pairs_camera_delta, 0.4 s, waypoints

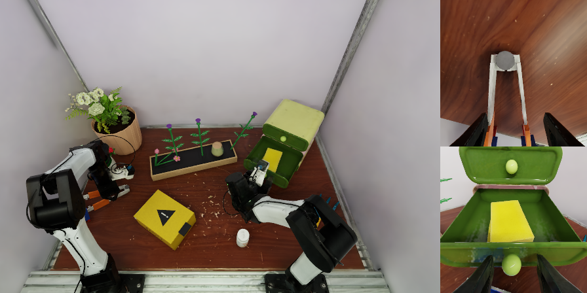R 173 113 875, 56 -41 72, 82 42 -40, 50. L -450 189 918, -5 70 71, 59 59 -55, 66. Camera 877, -2 -64 -77

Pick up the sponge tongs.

R: position x=-6 y=-1 z=-6 rotation rx=-0.2 ry=-0.8 rz=+0.5 grip=+1 | L: position x=-6 y=+6 z=+18 rotation rx=+1.5 ry=-0.1 rz=+0.4 grip=-2
